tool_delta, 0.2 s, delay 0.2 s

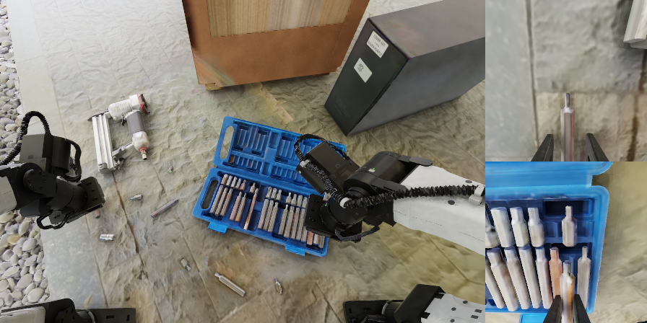R 175 511 123, -1 100 0, 95 1 -32, 10. L -362 548 187, -12 97 20, 87 1 50, 29. Camera 566, 1 87 49, 100 -1 0

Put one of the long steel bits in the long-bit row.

R498502505499500498490 L499499501499500500499
